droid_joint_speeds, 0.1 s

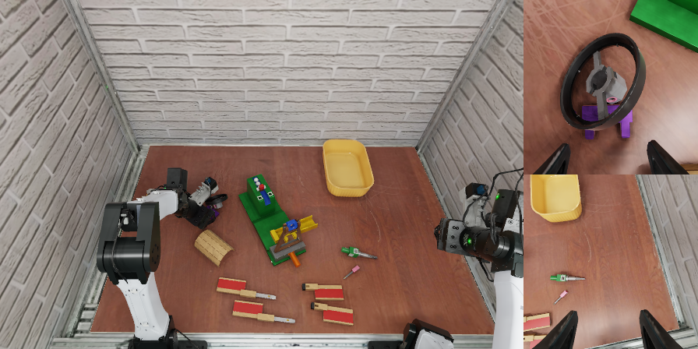R joints -22 51 70 -72 -7 -10, 204 -367 282, 59 -12 -80, -19 -98 1, 60. L joints 1 109 63 -21 18 36, 412 258 33, 38 -31 -87, -63 -78 0, 69. Camera -131 70 901, 63 0 -77, 0 -100 0

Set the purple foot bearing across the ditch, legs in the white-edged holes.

[0.00, 0.00, 0.00, 0.00, 0.00, 0.00, 0.35, 0.00, 0.08, -0.03, 0.12, 0.00, 0.00, 0.26]
